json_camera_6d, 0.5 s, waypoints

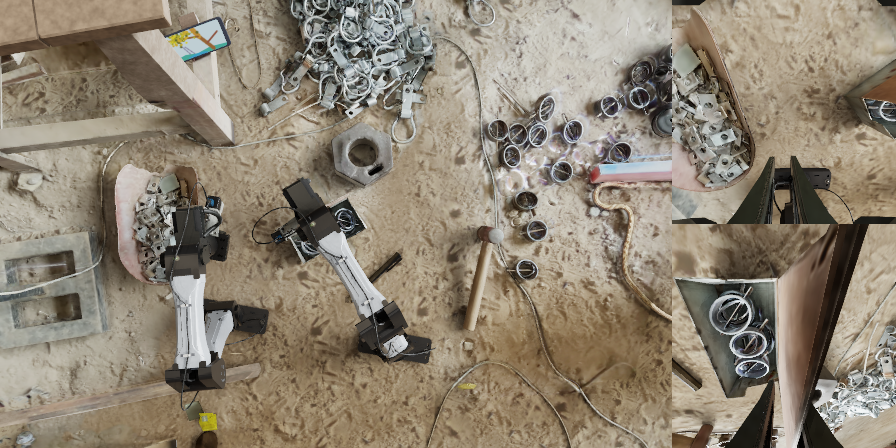R -54 -27 1297, -6 -12 99, -49 -86 -13, 20. L -300 37 1272, 4 -14 99, 98 18 -1, 18. Camera 1444, 0 -6 -100
{"right": {"position": [-0.054, -0.027, 1.297], "rotation": [-0.870, 0.492, 0.009, -0.489, -0.862, -0.132], "gripper": 0.020}, "left": {"position": [-0.300, 0.037, 1.272], "rotation": [0.172, -0.975, -0.142, 0.984, 0.175, -0.012], "gripper": 0.018}}

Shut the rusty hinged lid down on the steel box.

{"right": {"position": [-0.011, 0.048, 1.313], "rotation": [-0.867, 0.498, 0.003, -0.443, -0.769, -0.462], "gripper": 0.020}, "left": {"position": [-0.300, 0.037, 1.272], "rotation": [0.172, -0.975, -0.143, 0.984, 0.175, -0.011], "gripper": 0.019}}
